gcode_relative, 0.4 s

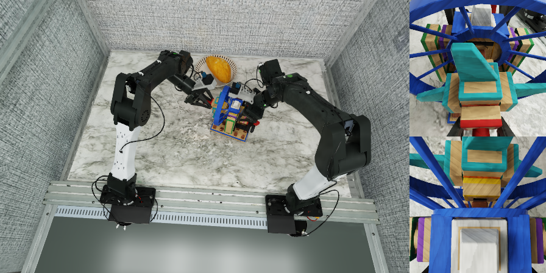R 315 -106 148, 13 51 -85, 96 -27 -2, 66. L 353 19 138, -31 -81 -50, -94 32 8, 31. Camera -173 11 865, 46 3 -89, 6 -100 0

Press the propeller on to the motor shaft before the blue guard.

T1 G91 G1 X-0.3 Y0.4 Z-0.5 A0.2 B0.1 C0.0 S65.7
T2 G91 G1 X0.3 Y-0.6 Z-0.2 A-0.1 B-0.3 C0.0 S0.0
